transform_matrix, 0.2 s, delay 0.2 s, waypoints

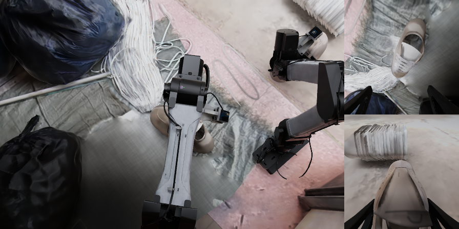R 201 -536 88, 0 -89 -46, -100 1 -2, 83. L 252 -18 197, 10 -10 -99, -63 76 -14, 94. Camera 88 157 933, 24 -19 -95, -62 -78 0
right matrix: -0.019 -1.000 0.001 0.201 -0.456 0.008 -0.890 -0.536 0.890 -0.018 -0.456 0.088; gripper: 0.083
left matrix: -0.769 -0.631 0.102 0.252 -0.639 0.763 -0.101 -0.018 -0.014 -0.143 -0.990 0.197; gripper: 0.094

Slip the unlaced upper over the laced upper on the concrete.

right matrix: -0.012 -1.000 -0.003 0.199 -0.450 0.008 -0.893 -0.531 0.893 -0.009 -0.450 0.069; gripper: 0.077
left matrix: -0.887 -0.461 0.038 0.241 -0.462 0.885 -0.054 -0.023 -0.008 -0.065 -0.998 0.176; gripper: 0.095
